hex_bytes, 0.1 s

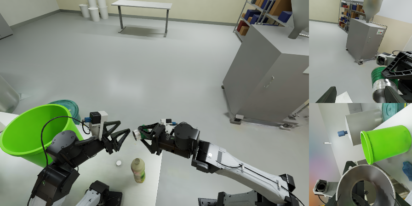R -37 462 274, -88 19 43, 9 97 -23, 53. L -110 435 284, 73 6 68, 67 -24 -70, 65. Camera 884, 2 72 69, 100 -3 0

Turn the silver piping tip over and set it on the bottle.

7D782480B7DF7D466FDCD84F7B37F28718417F9495
